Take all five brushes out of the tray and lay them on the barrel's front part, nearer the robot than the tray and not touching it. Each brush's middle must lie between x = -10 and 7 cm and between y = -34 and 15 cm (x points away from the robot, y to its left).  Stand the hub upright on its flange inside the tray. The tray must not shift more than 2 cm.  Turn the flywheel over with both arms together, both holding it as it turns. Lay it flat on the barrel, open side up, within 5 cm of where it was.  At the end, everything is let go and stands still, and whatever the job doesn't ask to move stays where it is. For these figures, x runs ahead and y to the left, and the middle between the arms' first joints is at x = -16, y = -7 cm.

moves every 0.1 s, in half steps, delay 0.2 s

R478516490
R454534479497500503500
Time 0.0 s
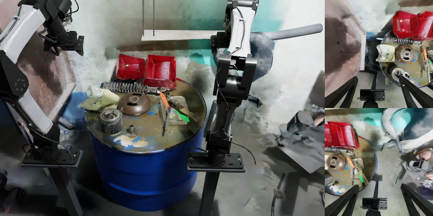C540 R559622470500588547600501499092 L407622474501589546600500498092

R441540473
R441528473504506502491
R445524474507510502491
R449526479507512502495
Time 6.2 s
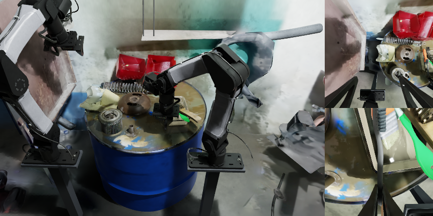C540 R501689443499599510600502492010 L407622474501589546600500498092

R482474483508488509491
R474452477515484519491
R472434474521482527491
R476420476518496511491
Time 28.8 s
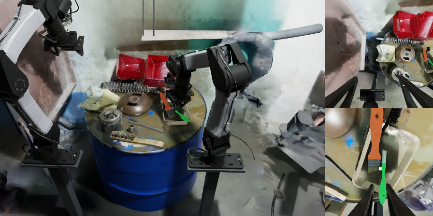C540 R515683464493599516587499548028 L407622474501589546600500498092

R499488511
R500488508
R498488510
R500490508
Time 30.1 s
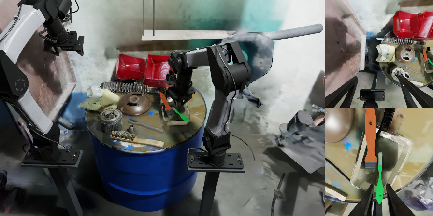C540 R516681466493598516588499547028 L407622474501589546600500498092

R501558499478506490500
R503540500485506492500
R501528501489506494500
R501514501495504497500
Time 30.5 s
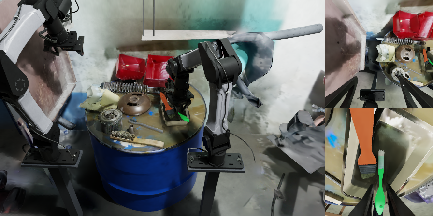C540 R516691465498600503588500547028 L407622474501589546600500498092

R501506501
R503502500499504499484
R501500499499504499484
R501500499499504499492
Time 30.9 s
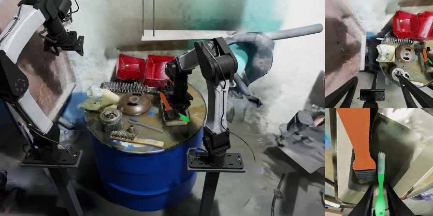C540 R516694466500600500589500546024 L407622474501589546600500498092

hold
hold
hold
R501500499499502499492
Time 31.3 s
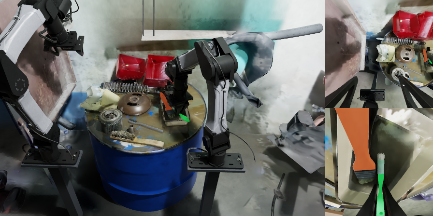C540 R516693466500600500589500546013 L407622474501589546600500498092

R501500499500502500492
hold
hold
hold
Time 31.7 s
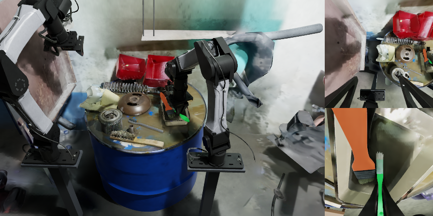C540 R516693466500600499590500545009 L407622474501589546600500498092

R506488495506500500492
R513474491511502503492
R519454485519504507492
R523434484526504511492
R521420487528500513492
R519418485523496511492
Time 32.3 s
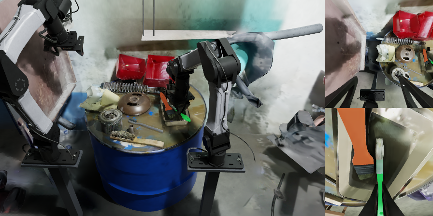C540 R518690465498600504590500543009 L407622474501589546600500498092

R514448482514494506492
R508476482505492503492
R501496486501492501492
R499500490500494500492
